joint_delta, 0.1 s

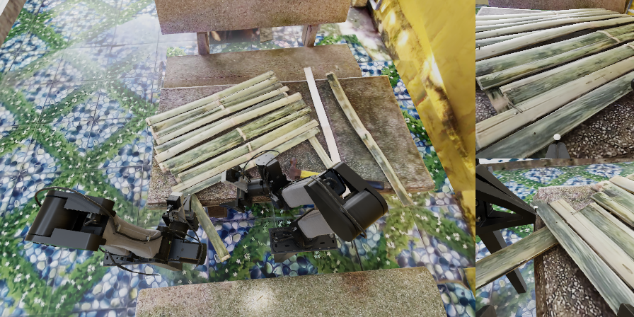R joints 30 80 9 35 -46 -28, 161 -18 54, 11 90 -41, 99 -13 -3, 92. L joints -102 80 9 -9 -74 -87, 139 98 53, 94 -24 -26, -22 -97 11, 1. Camera -135 -45 856, 46 -3 -89, -7 -100 0

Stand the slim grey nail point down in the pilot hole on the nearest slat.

R512530494562504509500 L494500491502450464499
